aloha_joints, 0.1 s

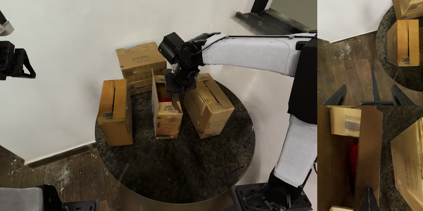R joints 37 109 89 -50 10 33, 369 -70 231, 37 6 -93, 4 -100 -5, 0. L joints 13 78 98 -85 6 12, 275 359 417, 44 1 -90, 0 -100 -1, 69. Camera -76 36 678, 64 -6 -76, -9 -100 0
[0.235, 1.359, 1.708, -1.476, 0.099, 0.215, 0.73, 0.650, 1.905, 1.550, -0.869, 0.177, 0.583, 0.00]

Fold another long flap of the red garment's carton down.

[0.235, 1.359, 1.708, -1.476, 0.099, 0.215, 0.74, 0.693, 1.945, 1.564, -0.904, 0.240, 0.648, 0.00]
